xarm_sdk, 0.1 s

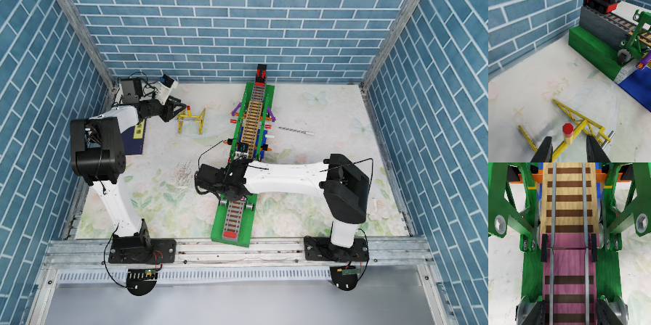R 212 1 117, 59 -11 -80, -19 -98 -1, 43. L 501 221 140, 56 -69 -45, -76 -65 6, 30. Camera -171 13 890, 49 -3 -87, -1 -100 2
right.set_servo_cartesian([211.8, 1.0, 116.9, -179.1, -37.1, -11.6])
right.set_gripper_position(399)
left.set_servo_cartesian([500.9, 220.6, 139.5, 172.0, -62.7, -42.2])
left.set_gripper_position(280)

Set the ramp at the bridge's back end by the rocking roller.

right.set_servo_cartesian([214.3, -1.1, 118.7, -178.8, -37.3, -11.5])
right.set_gripper_position(0)
left.set_servo_cartesian([500.8, 220.5, 139.7, 172.0, -62.7, -42.2])
left.set_gripper_position(282)
